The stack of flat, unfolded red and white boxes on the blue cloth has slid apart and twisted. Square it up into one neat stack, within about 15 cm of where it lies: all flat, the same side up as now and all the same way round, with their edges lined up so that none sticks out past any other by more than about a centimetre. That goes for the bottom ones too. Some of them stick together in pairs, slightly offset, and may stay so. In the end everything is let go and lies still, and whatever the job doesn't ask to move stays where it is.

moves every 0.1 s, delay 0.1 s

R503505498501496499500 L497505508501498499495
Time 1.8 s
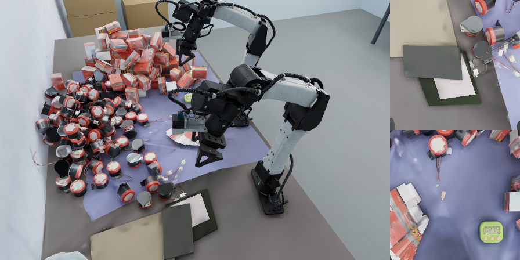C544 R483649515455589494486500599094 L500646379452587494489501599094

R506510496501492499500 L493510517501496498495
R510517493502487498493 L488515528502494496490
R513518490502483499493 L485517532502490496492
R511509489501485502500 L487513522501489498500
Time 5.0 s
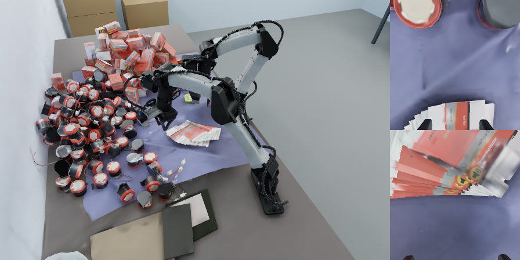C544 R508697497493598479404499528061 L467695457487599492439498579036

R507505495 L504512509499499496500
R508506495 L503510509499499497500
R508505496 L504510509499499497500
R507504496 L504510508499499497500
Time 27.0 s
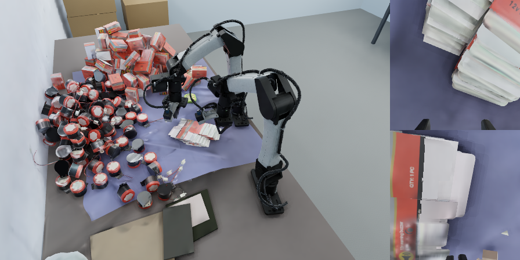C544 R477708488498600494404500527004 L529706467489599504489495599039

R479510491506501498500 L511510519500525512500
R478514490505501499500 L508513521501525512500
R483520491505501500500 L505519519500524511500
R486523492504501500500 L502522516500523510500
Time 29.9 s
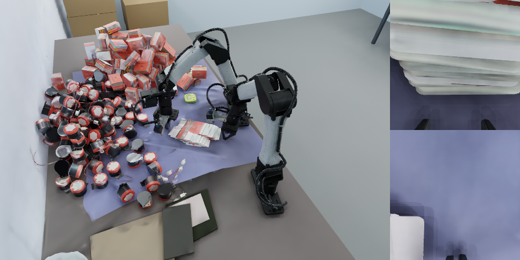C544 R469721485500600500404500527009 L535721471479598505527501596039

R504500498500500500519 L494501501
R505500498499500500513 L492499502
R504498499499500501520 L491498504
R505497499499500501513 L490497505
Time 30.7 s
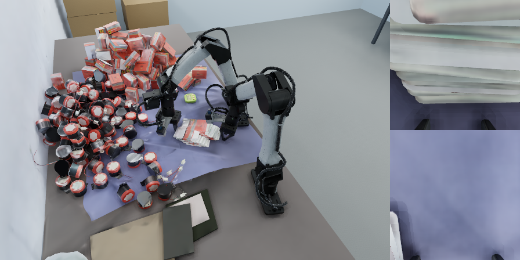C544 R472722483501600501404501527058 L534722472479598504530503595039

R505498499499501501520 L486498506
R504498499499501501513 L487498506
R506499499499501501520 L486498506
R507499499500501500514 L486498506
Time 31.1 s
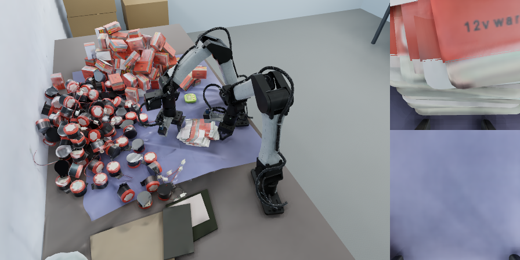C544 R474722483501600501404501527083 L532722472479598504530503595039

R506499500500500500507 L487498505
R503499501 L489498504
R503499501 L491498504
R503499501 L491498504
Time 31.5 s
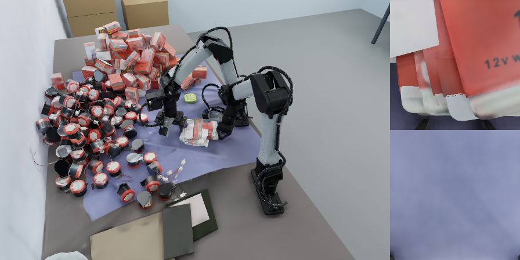C544 R474722483501600501404500527090 L531722473479598504530503595039

R503499501 L491498504
R503499501 L492498504
R503499501 L496498503
R503499501 L499498503
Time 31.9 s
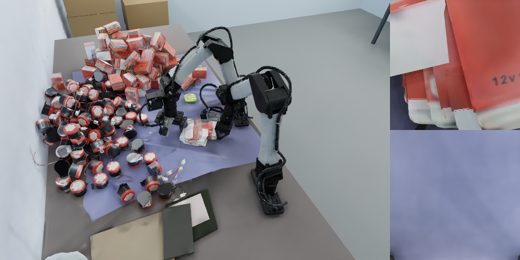C544 R474722483500600501404500527090 L529722473479598504528502596039

R503499501 L500498503
R503499501 L500498503
R503499501 L500498503
R503499501 L500498503
R503499501 L500498503
R503499501 L500498503
R502499501 L500498502
R502499501 L500498502
R502499501 L500499501
R502499501
R502499500
R502499500
R502499500
R502499501
R502499500500500499493 L501499501
R502499500500500499493 L502498500
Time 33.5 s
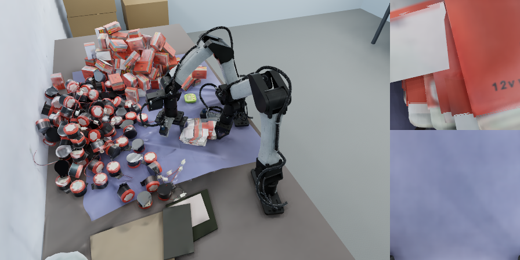C544 R475722483500600501404500527088 L529722473479598504528502596039

R501499500499500500486 L504498499
R499499499499500501490 L507498498
R499499499499500501483 L509498496
R497498498499500501488 L511498494
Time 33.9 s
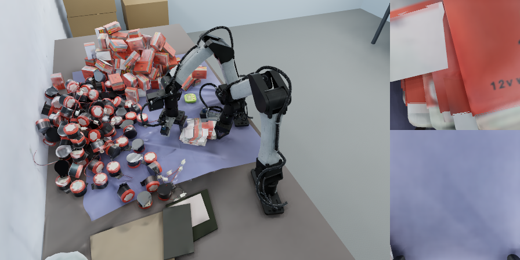C544 R476722483502600502404501527069 L529721474479598505528501596039

R497498499499500501493 L511498493
R496497498499500502488 L513496492
R495496498499500502488 L515495491
R494495498499500502494 L516494489
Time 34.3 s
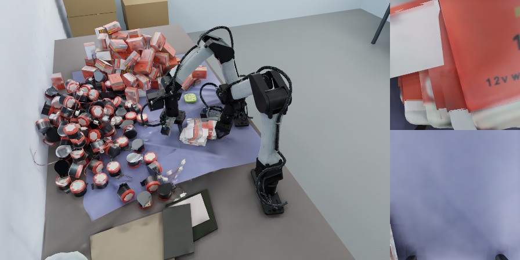C544 R477722483503600502404503527052 L529721474479597506528500596039

R493495498 L514496489
R492495497499500503500 L512498488497499499500
R492495497499500503500 L511500487496499499500
R491495497499500504500 L510500487496499499500
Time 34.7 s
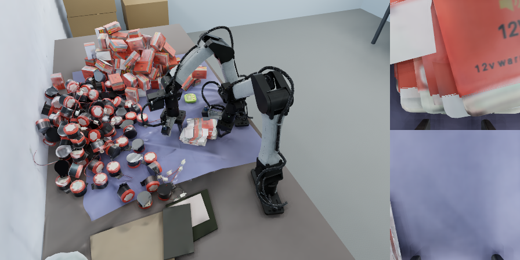C544 R478722484504600502404503527052 L530720475478597508528499596039

R491495497499500504500 L510500488496499499500
R491495497499500504500 L510500487496499499500
R491495497499500504500 L509500487496499499500
R491496497499500503500 L506500488496499499500
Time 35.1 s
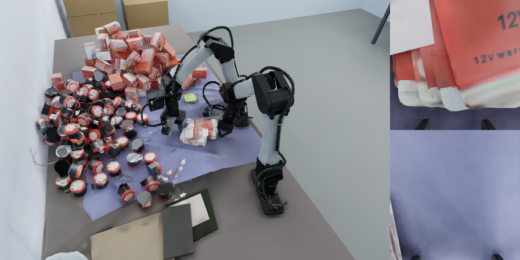C544 R477722484504600502404503527052 L532720474479597507528499596039

R492496497499500503500 L502500492
R494497498 L501501495
R497500499 L500500497
R498500500
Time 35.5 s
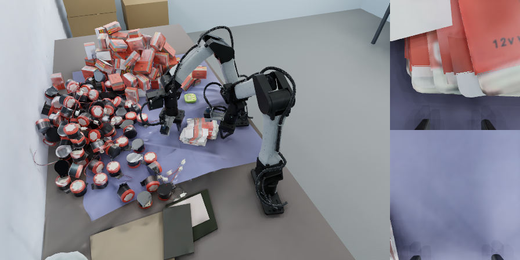C544 R476721483502600501404502527052 L533720472480598504527501596039

R498500500
R498500499
R498500499
hold
R498500500
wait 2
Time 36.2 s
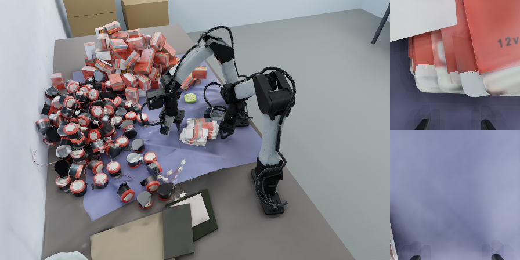C544 R476721483502600501404501527052 L533720472479598504527502596039

hold
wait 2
R505492501500500498500 L503492495498500499500
R509483502501500496500 L507485488496499497500
R508476501499500497500 L507478490498492494500
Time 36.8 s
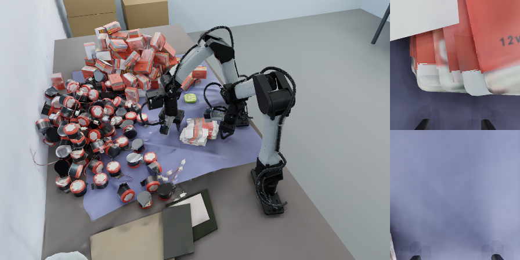C544 R475719483500600500404500527052 L533719470480598502527504596039

R509473501498500497500 L506473496501484492500
R512476503497500498500 L499473502505479491500
R514479504496499498500 L495475503507477491500
R517484508496499498500 L489481499507476490500
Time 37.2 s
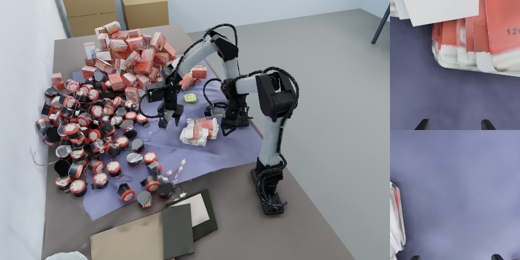C544 R474710482496600497404497527052 L534712470484599501514501599039

R520489511496499498500 L484485498508475490500
R526498514496499497500 L482490497508475490500
R530505515497499495500 L481493497508475490500
R530508515497499495507 L482494497508476490500
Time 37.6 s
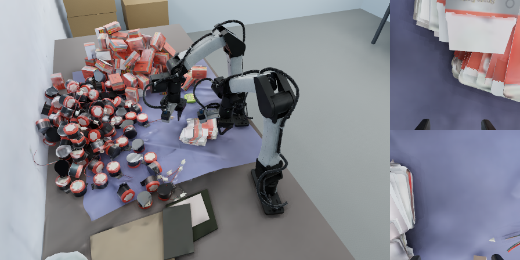C544 R478705485493599493404495527052 L527709467489599503489496599039

R528508514496498496507 L482494497508476489500
R527507514496498497506 L482496496507476489500
R526506513495498498500 L482497496507476489500
R525507512495498498500 L482499496506476489500
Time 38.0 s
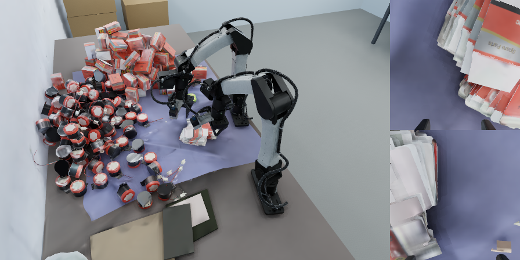C544 R486705490494599490404497528060 L520707464494600507466491593039

R526508512495498497500 L482501495506476488500
R525508511496498497506 L481502495506476487500
R525508511496498497506 L482505495505476487500
R526507511495497497506 L482505495505476487500
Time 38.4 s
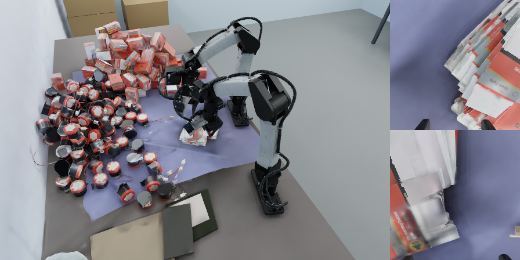C544 R492705494493599487404497528065 L513706461497599511444489582039

R527507511495497497500 L483505495505476487500
R527508511495497498500 L482505495506476487500
R527508510495497497500 L481505495506476487500
R526510510495497498500 L480505496507476487500
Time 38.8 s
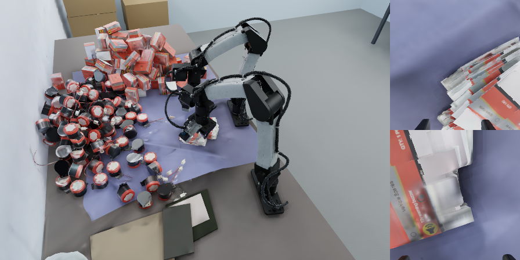C544 R498705498491598483404496528068 L506707457501599515426491567039

R524511509495497498500 L478506497507476488500
R521516508495497498500 L477509498508475489500
R516520507494497500500 L476512500509475490500
R511525505495498500500 L478518502509476491500
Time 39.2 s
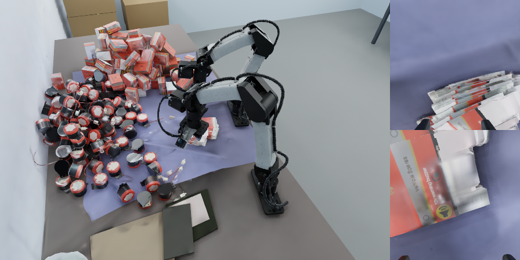C544 R503707502490597480404496528068 L500708454504598519412495547039

R506528502495498500500 L479522505509477492500
R502521499496497500500 L484518508508483495500
R502520499497498499500 L490520507506490496500
R505521499498499497500 L495522504504495496500
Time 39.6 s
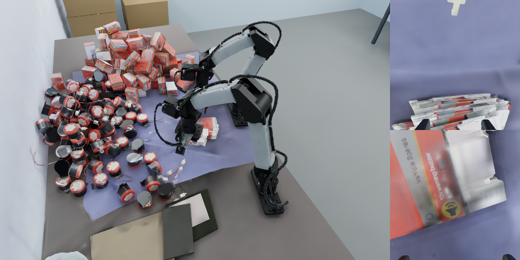C544 R504712504487597478404493528068 L495711454503597524405495531039

R508522499498499496500 L498523502503497496500
R509522498498499495500 L499523502503497495500
R509520498498499495500 L499522502503497495500
R509519498498499494500 L498521502503497496500
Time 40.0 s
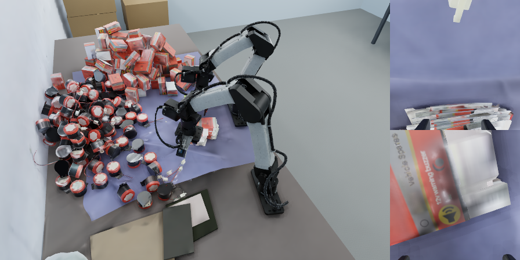C544 R504715504487597478404493527068 L496714453504597524405496531039

R512518498498499493500 L500520501503498495500
R514518498498499493500 L502519500503498494500
R516518498498499492500 L502518500502498494500
R515516498498499493500 L502517501502498495500
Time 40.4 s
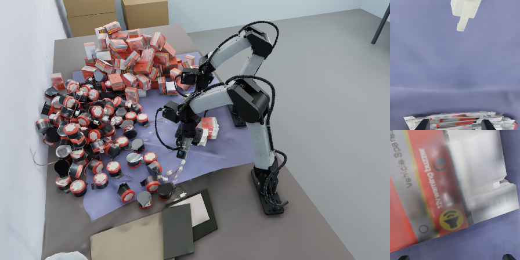C544 R505717504489597478404495527068 L496716453505597523405497530039

R513513498498499494500 L501515502503498495500
R512511498498499494500 L501514502503498495500
R511511498498499494500 L500513502503498496500
R511511498498500495500 L500513502503498496500
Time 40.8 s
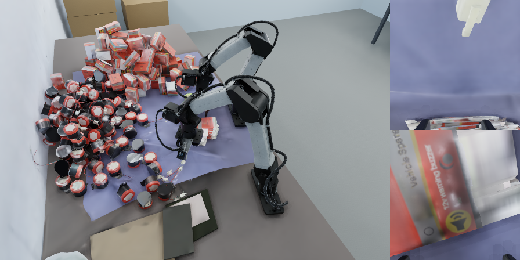C544 R505718504489597478404495527068 L496717453505597523405498530039

R510511498498500495500 L500513502503498495500
R509509498498500495500 L500510502503498496500
R505505499498500497500 L500505502502499497500
R503502499 L500501502
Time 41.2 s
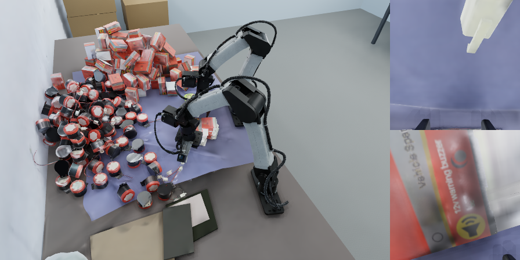C544 R507720504493597477404499527068 L496720453508597525404501529039

hold
hold
hold
hold
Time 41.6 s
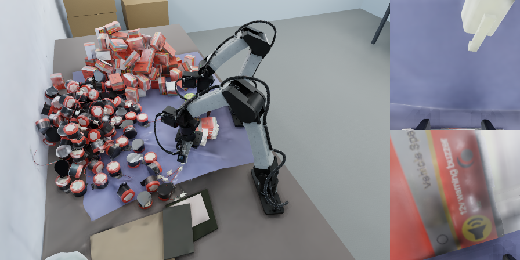C544 R508721503493597476404500527068 L497720453509596526404501529039

hold
R498500498 L499500501
R497500496 L499500502
R499500493 L499500503
R501500491 L499499504
R502501489501502500506 L500498505
R503500489501502500506 L499498506
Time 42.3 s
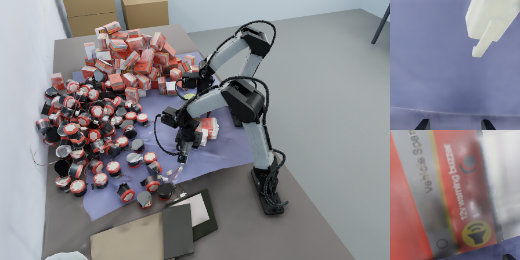C544 R508721501494597476403500526070 L497721453510596525404502528039

R502499490501503501500 L499498506
R501498491501503501500 L499498507
R501499492501503501500 L499498508
R501499492501503501500 L499498509
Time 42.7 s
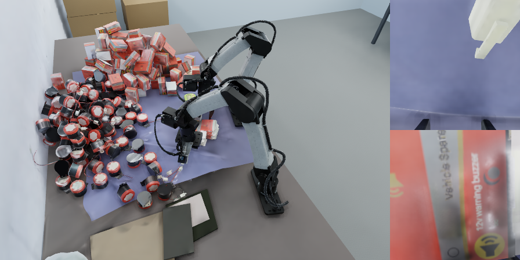C544 R509721498494597475403501526073 L497721453510596525404503527039

R501499492501503502500 L499498510
R501499491502503502500 L499498510
R501499491502503502505 L499497510
R500499492502504502505 L499497510501501503500
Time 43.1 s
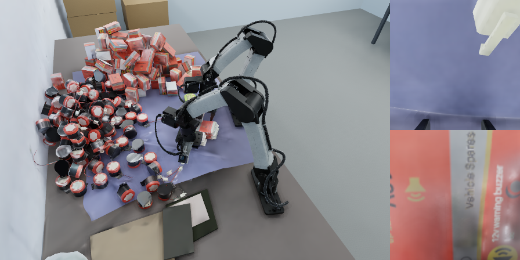C544 R511722495495597475403501525075 L497722454510596525404503527039

R499499496502504501500 L499497509
R499499496502503501500 L499497508
R500500495502503501500 L500497507
R500500495502502501500 L500498507
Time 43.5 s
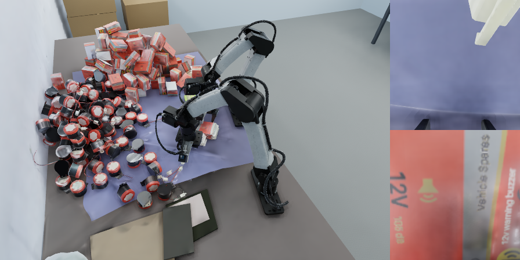C544 R512722493495597475404501526078 L497722455509596526404502526039

R501500496 L501498506
R501500497 L500498504
R501500498 L499498503
R501500498 L499498503
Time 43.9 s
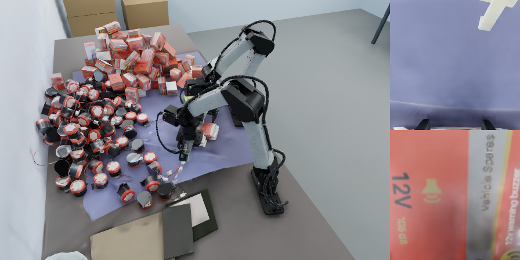C544 R512722492494597476404501527078 L497722456509596526404502527039

L499498503
L499498503
L499498503
L499498503
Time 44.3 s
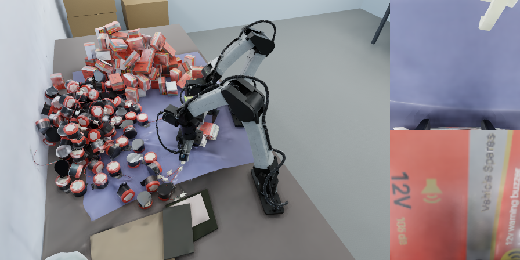C544 R512722492494597477404500528078 L497722456509596525404502527039

L499497503
L499497503
L499497503
L499497503
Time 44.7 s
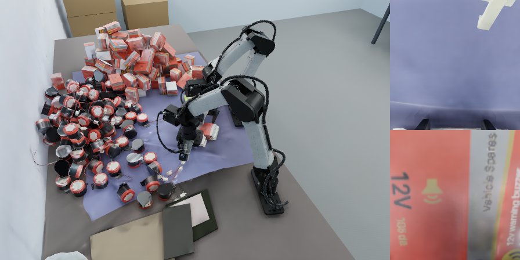C544 R512722492493597477404500529078 L497722456508597525404501527039

L499497503
L499497503
L499497503
R501499500499498500500 L499497501
R501499501 L499497499
R502499502 L498497497
R502499503499498499500 L498497495
R503498505 L498496492501501500500
R505498507 L498496490
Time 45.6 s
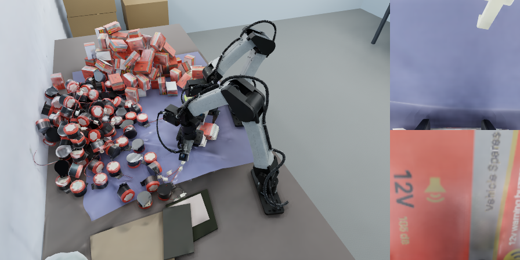C544 R512722492493597477404500527078 L497722456508597524404501527039

R506498507499498498500 L498496490
R506497509 L498494488
R506497511 L498493486
R505495512501500498500 L497492484
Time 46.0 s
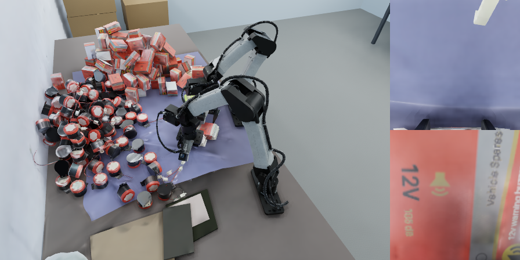C544 R513721493493597475403500526078 L498722456509596526404501529039

R504495510 L497492484
R504496508 L498493485
R503498506 L499494486
R503498506 L500494487
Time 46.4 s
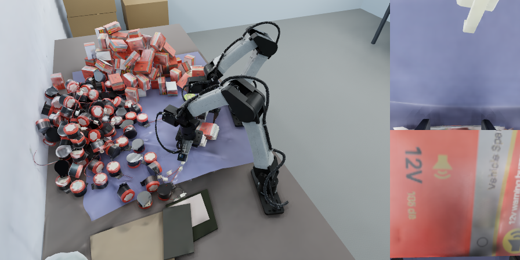C544 R513721494493597475403500525078 L497721456508596526404500529039

R503498506 L500495487
R502498506 L501495488
R501498504 L503498491498499498500
R500498502 L505501494498500497500
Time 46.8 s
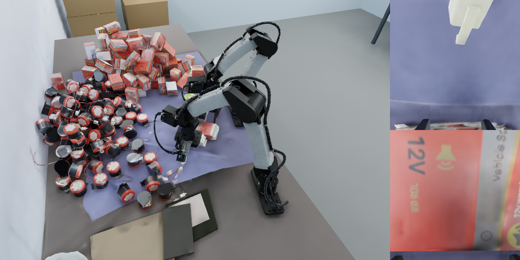C544 R514721495495597476403501526078 L496719453507596527404499528039

R498498501 L504502497
R497498501 L502502498
R496498501
R497499501
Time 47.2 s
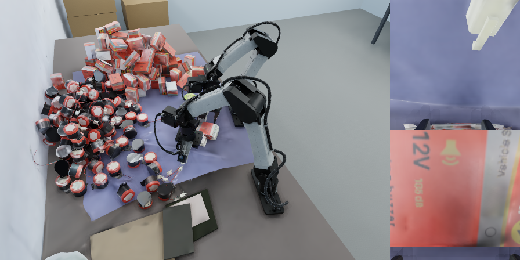C544 R514720496495597476403502526078 L497719453509596526404502529039

R498499501
hold
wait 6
R507494502502501497500 L505494496497500498500
R513487504503501494500 L510486492496501496500
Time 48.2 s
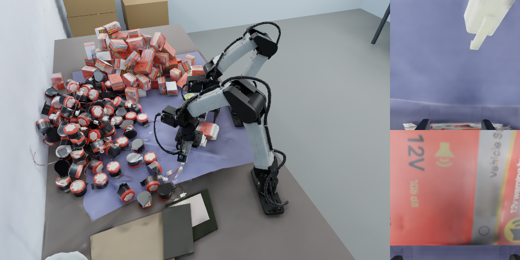C544 R514720496495597476403502526078 L497719453509596526404502529039

R512482504504501495500 L508479491494508500500
R509481504505501496500 L507475492494516503500
R505482503505501496500 L505473497495521508500
R500483501505502497500 L506471503496523511500
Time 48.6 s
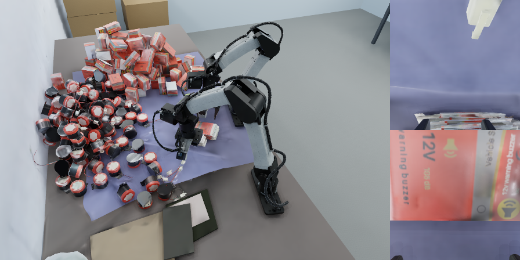C544 R515713497496598479404502526078 L497714451512597521407503537039

R493485498505501498495 L511475508496524512500
R488489496504501498495 L514480513496525512500
R484495495504502498486 L517487514496525512500
R482499494504502498489 L517491512496525512500
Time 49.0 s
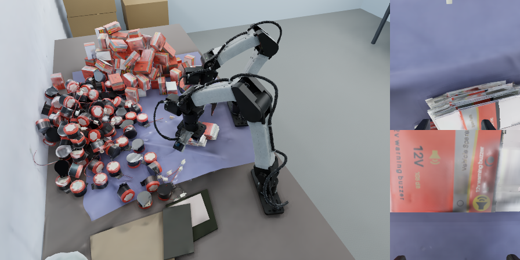C544 R510708496495598482403500526068 L500709455507598517418495557039

R482501494505502498484 L520494511495525511500
R480502494505502499490 L521497509495524511500
R479503494505502499485 L521499509495524511500
R479504494505502499489 L520499509495524511500
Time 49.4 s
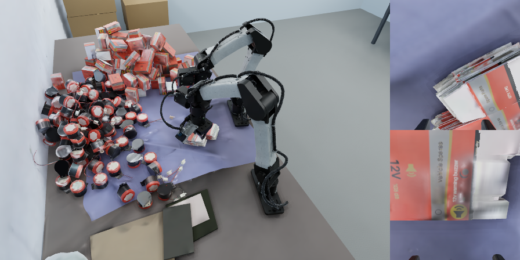C544 R504707495498599486404502526049 L507708459503599512435493575039

R478504493504501500484 L517497511496524512500
R478504493504501500489 L516497513496524512500
R477504492504501500484 L516497513497524513500
R477504492504501500489 L516498513497524513500
